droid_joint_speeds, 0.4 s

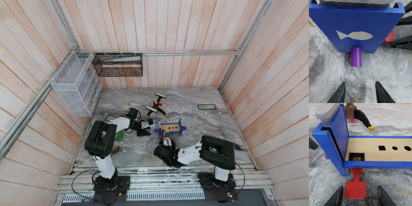R joints 70 107 40 15 55 46, 248 -20 31, 89 5 -46, 7 -100 1, 51. L joints -17 104 56 -23 42 59, 308 90 37, 3 -71 -70, -100 -8 5, 46. Camera -117 59 880, 63 -1 -78, -2 -100 0

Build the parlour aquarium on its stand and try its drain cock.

[0.00, 0.00, 0.00, 0.00, 0.00, 0.00, 0.43, -0.01, 0.02, -0.02, 0.00, -0.05, 0.00, 0.50]
